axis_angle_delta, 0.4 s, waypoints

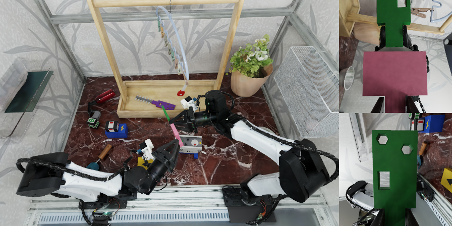R 231 0 237, -4 97 -23, -4 -23 -97, 22. L 140 -9 243, 79 -61 8, 4 18 98, 24. Camera -145 2 867, 56 1 -83, -2 -100 -3

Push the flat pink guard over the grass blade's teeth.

right position: 0.1 0.0 0.1; rotation: 0.02 -0.98 -0.20 0.5; gripper: 4.3
left position: 0.0 0.0 0.2; rotation: -0.91 0.32 -0.28 0.7; gripper: 0.0
